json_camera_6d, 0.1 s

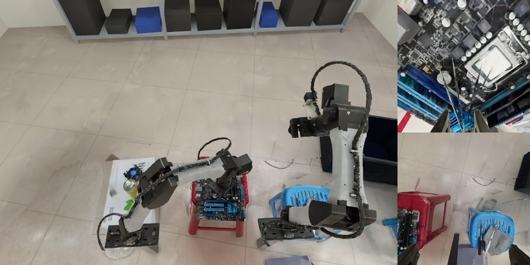R 377 -11 781, 1 12 99, 100 -7 0, 93. L 98 245 923, 2 59 81, 73 -56 39, 27. Camera 1423, -2 -56 -83
{"right": {"position": [0.377, -0.011, 0.781], "rotation": [-0.071, -0.991, 0.118, 0.997, -0.071, -0.003], "gripper": 0.093}, "left": {"position": [0.098, 0.245, 0.923], "rotation": [-0.684, -0.582, 0.440, 0.729, -0.562, 0.391], "gripper": 0.027}}

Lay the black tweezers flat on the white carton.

{"right": {"position": [0.377, -0.011, 0.781], "rotation": [-0.070, -0.991, 0.118, 0.997, -0.071, -0.003], "gripper": 0.093}, "left": {"position": [0.100, 0.264, 0.924], "rotation": [-0.758, -0.442, 0.480, 0.642, -0.637, 0.427], "gripper": 0.026}}
